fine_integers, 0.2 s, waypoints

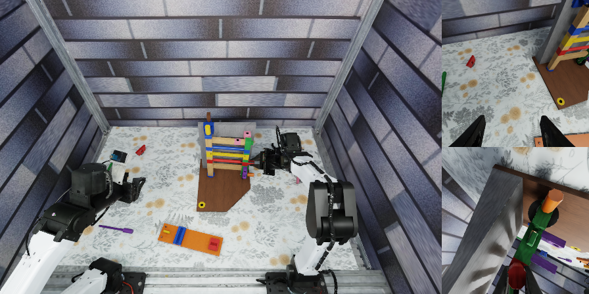R 415 -186 129, 40 68 -62, -87 8 -48, 18. L 258 226 262, 79 -25 -57, -30 -95 0, 61. Camera -122 -53 875, 64 0 -77, 0 -100 0
41504,-18628,12878,-16770,14866,2026,1777,25815,22606,26195,26339,-4100,13834,6050

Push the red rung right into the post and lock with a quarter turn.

42311,-18862,13388,-16690,13435,-359,0,25820,22612,26219,26331,-4116,13860,6120
